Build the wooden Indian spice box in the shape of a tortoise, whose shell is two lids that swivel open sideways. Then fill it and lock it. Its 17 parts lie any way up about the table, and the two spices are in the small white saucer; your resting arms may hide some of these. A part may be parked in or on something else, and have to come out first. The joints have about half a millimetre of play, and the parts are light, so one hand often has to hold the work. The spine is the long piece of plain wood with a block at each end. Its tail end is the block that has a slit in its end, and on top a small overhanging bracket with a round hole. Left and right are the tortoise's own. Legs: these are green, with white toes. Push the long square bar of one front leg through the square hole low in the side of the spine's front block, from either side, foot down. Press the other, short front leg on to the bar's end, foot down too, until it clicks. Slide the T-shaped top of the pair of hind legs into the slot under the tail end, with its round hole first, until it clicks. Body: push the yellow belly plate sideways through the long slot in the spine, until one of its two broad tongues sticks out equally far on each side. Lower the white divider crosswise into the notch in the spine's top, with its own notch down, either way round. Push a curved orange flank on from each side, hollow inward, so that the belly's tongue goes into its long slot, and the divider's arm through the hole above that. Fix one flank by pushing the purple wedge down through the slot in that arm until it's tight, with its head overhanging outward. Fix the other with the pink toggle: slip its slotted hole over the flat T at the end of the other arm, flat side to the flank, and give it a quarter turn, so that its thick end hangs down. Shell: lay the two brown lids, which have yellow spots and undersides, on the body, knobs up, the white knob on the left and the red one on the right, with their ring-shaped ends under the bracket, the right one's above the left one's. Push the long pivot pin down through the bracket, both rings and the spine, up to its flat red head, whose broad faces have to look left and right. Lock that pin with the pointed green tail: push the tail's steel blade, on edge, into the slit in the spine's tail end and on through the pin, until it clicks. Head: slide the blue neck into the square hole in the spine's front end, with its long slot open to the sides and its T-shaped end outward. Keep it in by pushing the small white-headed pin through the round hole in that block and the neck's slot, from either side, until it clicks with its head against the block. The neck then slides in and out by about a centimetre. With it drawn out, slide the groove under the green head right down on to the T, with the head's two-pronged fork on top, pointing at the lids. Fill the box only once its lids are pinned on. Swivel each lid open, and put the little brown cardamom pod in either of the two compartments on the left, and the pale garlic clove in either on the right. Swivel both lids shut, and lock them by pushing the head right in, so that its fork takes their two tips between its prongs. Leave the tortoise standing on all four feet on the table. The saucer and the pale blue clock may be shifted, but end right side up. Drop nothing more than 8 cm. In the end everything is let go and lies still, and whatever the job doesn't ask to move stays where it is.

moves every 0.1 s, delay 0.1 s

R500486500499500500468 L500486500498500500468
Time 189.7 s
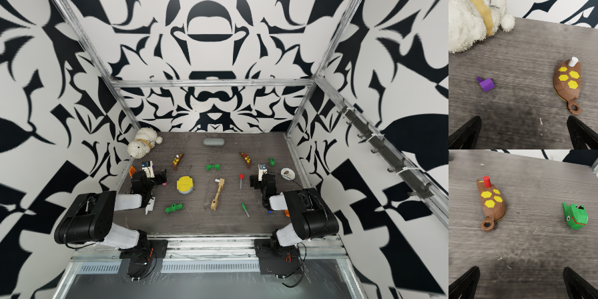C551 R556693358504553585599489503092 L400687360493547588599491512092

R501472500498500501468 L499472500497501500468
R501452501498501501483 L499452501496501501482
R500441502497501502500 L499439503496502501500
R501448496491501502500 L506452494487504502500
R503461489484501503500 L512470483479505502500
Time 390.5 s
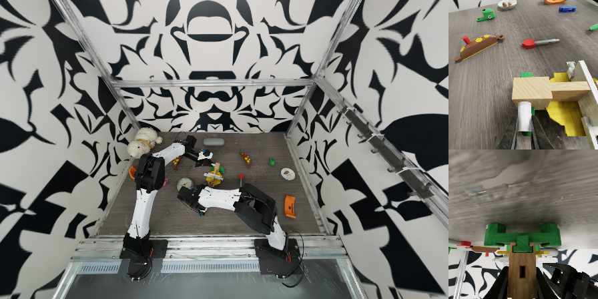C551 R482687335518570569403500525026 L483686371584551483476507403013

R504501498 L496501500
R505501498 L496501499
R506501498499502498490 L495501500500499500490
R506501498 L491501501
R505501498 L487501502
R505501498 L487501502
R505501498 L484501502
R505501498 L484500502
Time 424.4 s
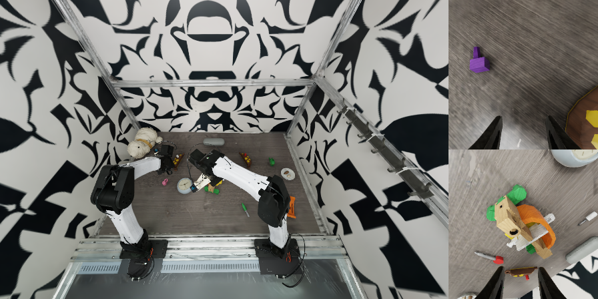C551 R488667340501595531438477575036 L403695370460583538578509563046

R496495506492513522500 L462488501519488505500
R496495508491514524500 L463490504519488505500
R497495509490515526500 L475488507516492504500
R496493511491515527500 L487485509514495503500
R494492511491515528500 L496482511512498502500
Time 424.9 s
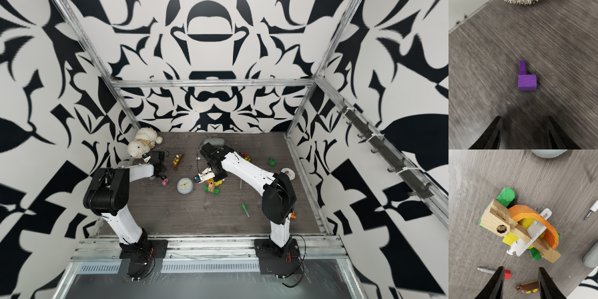C551 R491670345488597522458475587036 L389698367450576541568506573046

R493491511491515529500 L500484509510499501500
R493489513492514530500 L500486506508499501500
R494487514492514530500 L500487505507499501500
R495485515493513531500 L500488504506499500500
R495484515494513531500 L501490504505500500500
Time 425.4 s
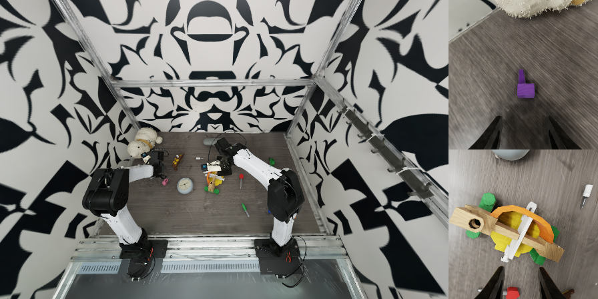C551 R494672351467593516483477596036 L388696369448573545567502574046

R497484515494512531500 L501494502
R497483517495511532500
R499484518495510533500 L500502499
R502485518496510533500 L500502499
R504490517497509533500
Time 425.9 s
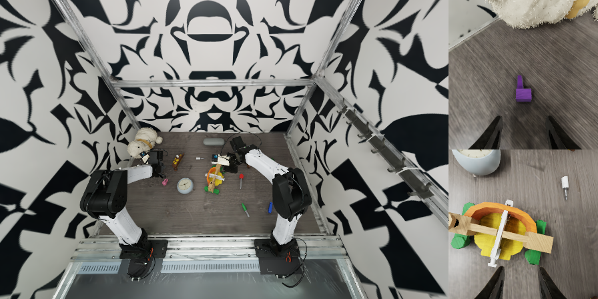C551 R500675359444581516509486599036 L388693370448571547567499574046

R506494517498508533500
R505502514499506531500
R502506511501503527500
R498509507501501523500
R497510505501500519500
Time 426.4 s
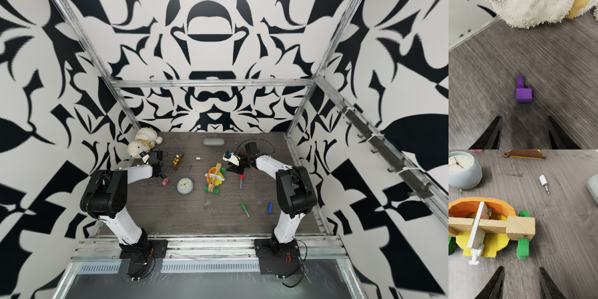C551 R507682364427565521524495597036 L388694370448571547567499574046

R496504504501499516500
R495501503502499514500
R494501501501499512500
R494504498500499511500
R495504498499499510500
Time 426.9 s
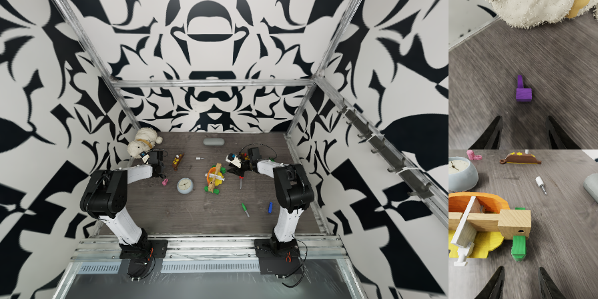C551 R508687365422558523526496597036 L388694370448571547567499574046

R496504498499499510500
R496502498499499509500
R496503497499499509500
R496503497499499509500
R497500497499498508500
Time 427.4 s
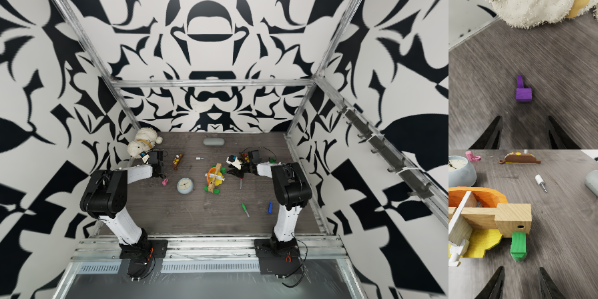C551 R508690365420554524527497596036 L388694370448571547567499574046

R497498497499498507500
R496495497499498507500
R496495497499498506500
R496496496499498506500
R496496496499498506500
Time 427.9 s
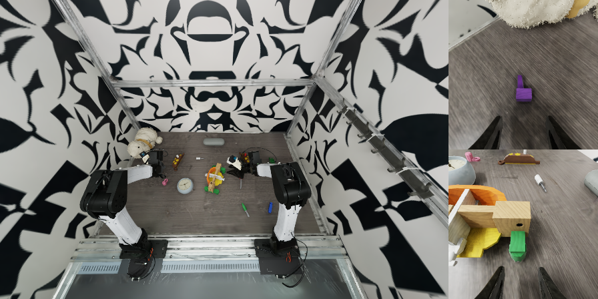C551 R508691365419553525527497596036 L388694370448571547567499574046

R497497496498498505500
R498498497499499504500
R499499498
hold
hold
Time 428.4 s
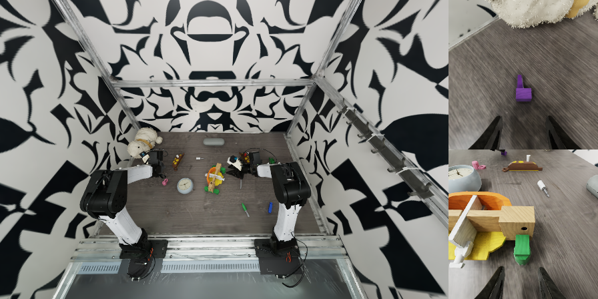C551 R507690364416549523526500597036 L388694370448571547567499574046

hold
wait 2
R497501500499500499500 L498503502
R494502500499501498500 L495505504499499500500
R492504501 L494508506
R492505503500502497500 L492510508
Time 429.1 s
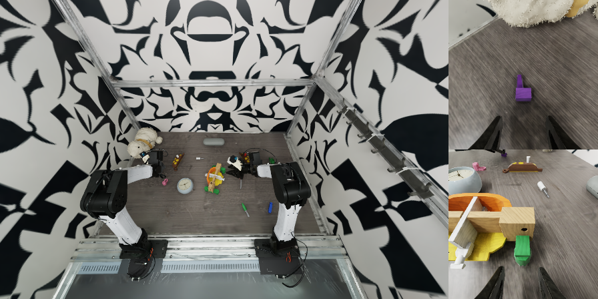C551 R506690364415548523526500597036 L388694369448572547567500574046

R491506504500501497500 L491508511
R491506505501501497500 L490504514
R491505506 L491502516503500501500
R491503508502502498500 L491503517503500501500
R490501509503502499500 L493501515503501501500
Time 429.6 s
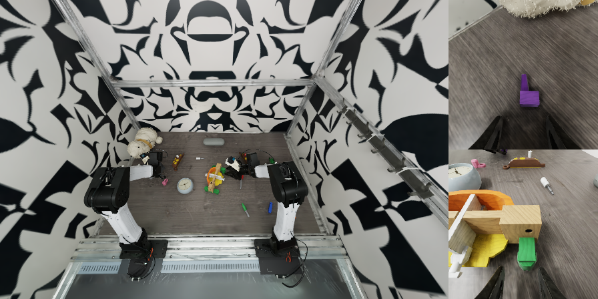C551 R503693363416550521526502597036 L385699371448572545566501575046

R490501510503502499500 L495501511
R490501510503501498500 L497501507
R490501510503501498500 L497501506
R490500510503501498500 L497501506
R491500510503501499500 L498501505
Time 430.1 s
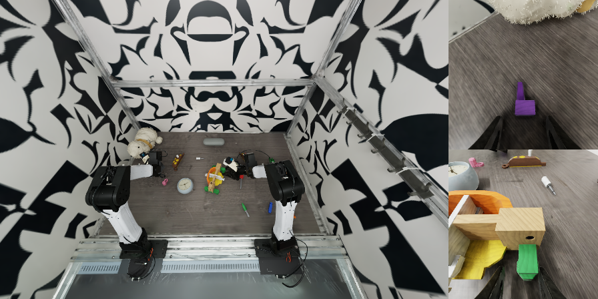C551 R501695364416550522526502596036 L384699373448571547566500575046

R493499509503501499500 L499501503
R495498508503502499500
R496497508503502498500
R496497507503501498500
R496497506503501498500
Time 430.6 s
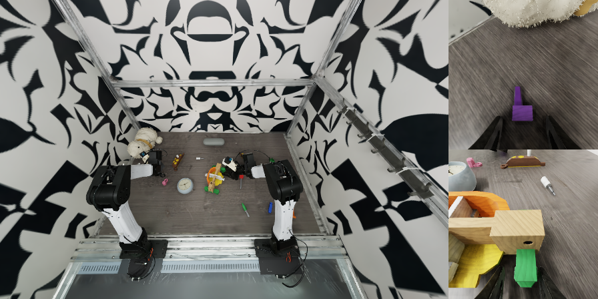C551 R500696365416550522527502596036 L384699373448571547567500575046

R497497506503501498500
R497497505
R499497504
R500498503501500500463 L500501499500500500460
R500498502501500500463 L500501499500500500460
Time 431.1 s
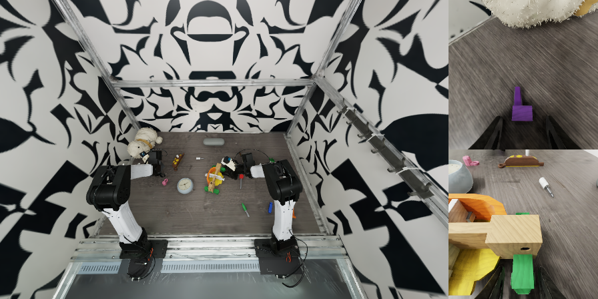C551 R499695366417551524528500596021 L384699374448571547567500575026

R500499501500500500480 L500501499500500500474
R500499500500500500479 L500501499500500500482
R500499500500500500479 L500501499499500500482
L500501499499500500482
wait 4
R500490500 L500486499
R499481500501499500490 L501472499
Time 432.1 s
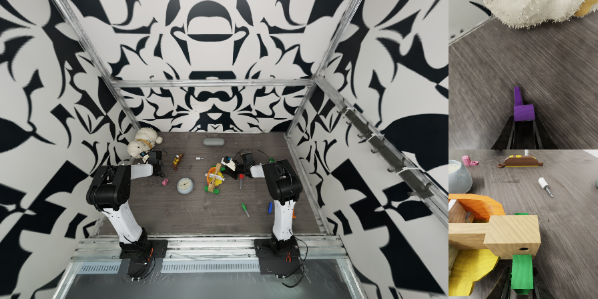C551 R499695366417551524528500596021 L384699374448571547567500575019

R495480498501493500490 L508466500496506502490
R491480496502487500490 L514462501494512505490
R486482494503481501490 L519462503493517508490
R483487489502477502490 L522465504492520510490
R483497483499474502490 L523469503491521510490
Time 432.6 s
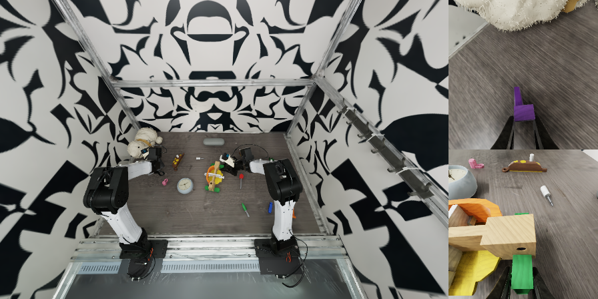C551 R496689369417553517517495598021 L388693373450575544575512565019

R483504476496473502490 L522469502491522510490
R482504471494472502490 L521468502491522511490
R482503467494472503490 L521466503492522511490
R482503465493473503490 L521466503493522511490
R484503464492473503490 L521466501493522511490
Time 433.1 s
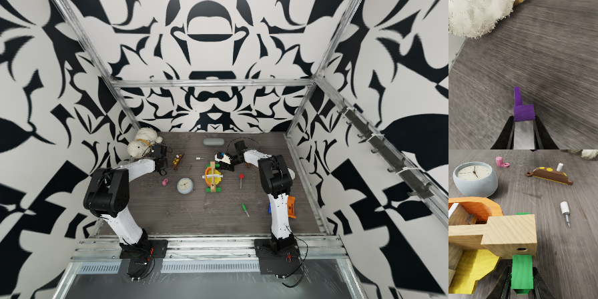C551 R489689368416554493488493599021 L396690372454577544587530539019

R485503463491474502490 L520466500493522511490
R486502463491474502490 L521466500493523511490
R488500462491476502490 L521466500493523511490
R489499462490478502490 L521467499493523510490
R494504466489484502490 L521467498493523510490
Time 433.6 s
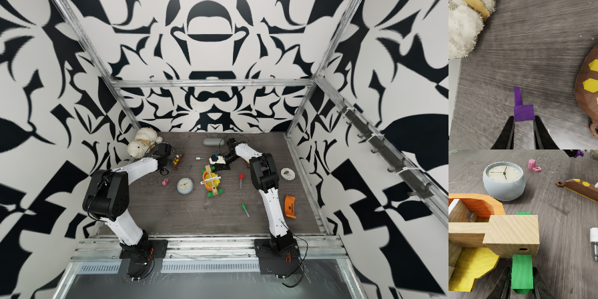C551 R482690363423556471460492591021 L404686371457579544589544508019

R498509471489489502490 L520467497494523510490
R502511476489494502490 L521467496494523510490
R502509481490496502490 L521467496494523510490
R501506485491498503490 L522468496494523510490
R500506486492498503490 L521468495494523510490
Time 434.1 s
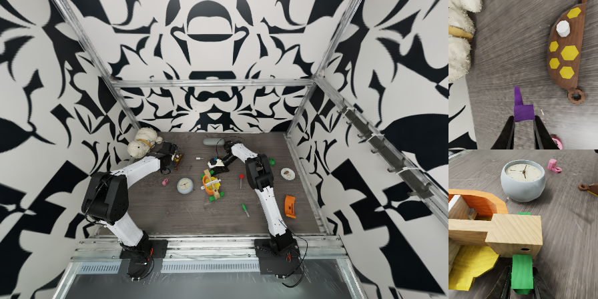C551 R482693359426556463452495588021 L411682368460580544583552479019

R500507487492499503490 L521469493495523510490
R500508487492499502490 L521469493495523510490
R500507487492499502490 L521469492495523510490
R500507487492499502490 L521469492495523510490
R500506487492499502490 L520469491495523510490
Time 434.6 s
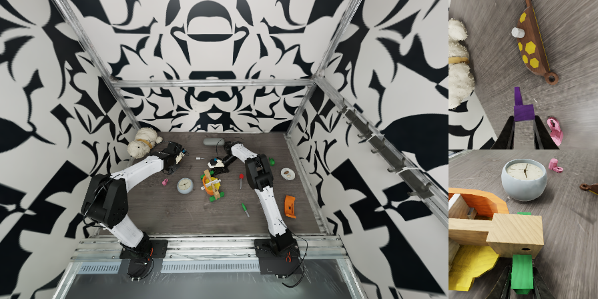C551 R481694359426555462452495587021 L420678365463582544564556447019

R500505487492499502490 L520469490495522510490
R500505487492499502490 L519469490496522510490
R500505487492499502490 L519470489496523510490
R501504488493499502490 L518471488496523510490
R501503490494499501490 L518471488496523510490
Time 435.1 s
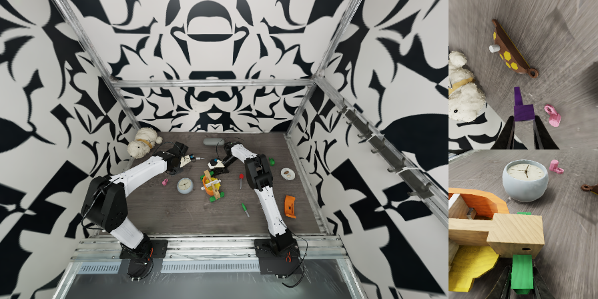C551 R481695358425552460451496587021 L428675360466584543538554425019

R501502492496500499490 L518471488496523510490
R501502495497500499490 L518471487496523510490
R501502497 L517472486496522510490
R502502499 L516472485497522510490
R501502500 L516472485497523511490
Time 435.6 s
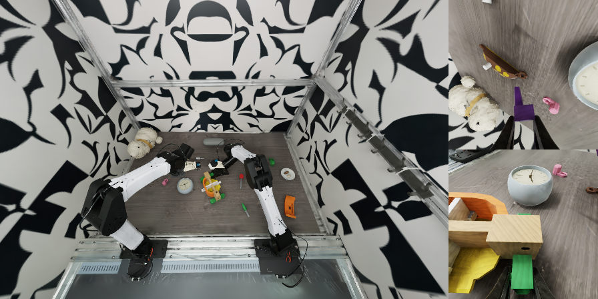C551 R481695356424550458451499587021 L436672355469585542508547412019

R501502501 L515472484497523511490
R501502502 L515472484497523511490
R501502501 L514473484497522511490
R501502502 L513473484497522511490
R501502501 L512474483497522511490
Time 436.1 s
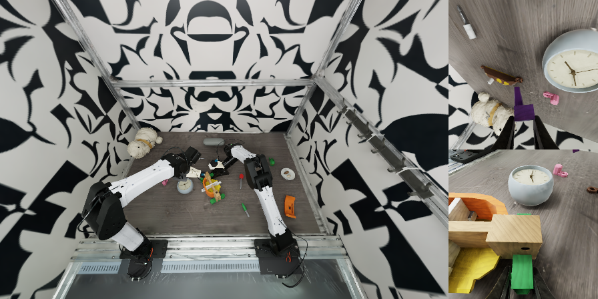C551 R481695356424550458451500587021 L444669349470585543476537410019

R501502501 L512475482497523511490
R501502501 L512475482497523511490
R501502501 L512475482497523510490
R501502501 L512475482498523510490
R501501501 L511477482498523510490
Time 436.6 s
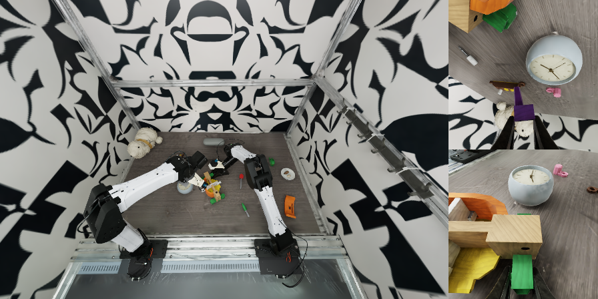C551 R481695356424550458451500587021 L450667342471586543447523418019

R501501501 L511477481497523511490
R501501501 L512479482497523511490
L513480482497523511490
L516486482497523512490
L519491482497523512490
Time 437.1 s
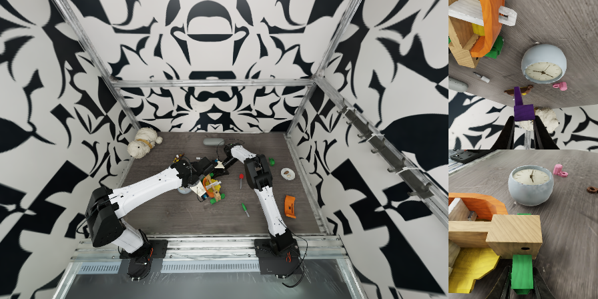C551 R481695356424550458451500587021 L457665336473585545425511434019

L523503487498517510490
L523512492499511508490
L521516496500506505490
L518512499502504502490
L514507501503502499490
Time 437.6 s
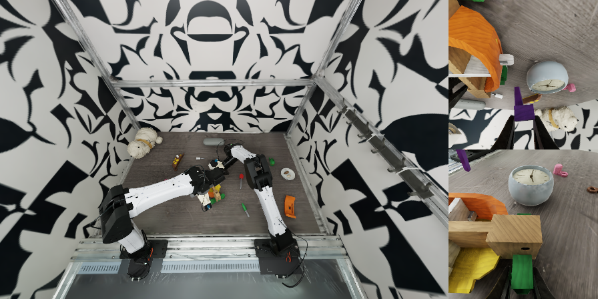C551 R481695356424550458451500587021 L466672330471585544414497450019

L511504502504501498490
L508505502504500499490
L506505501503500499490
L504506500503499500490
L502505499
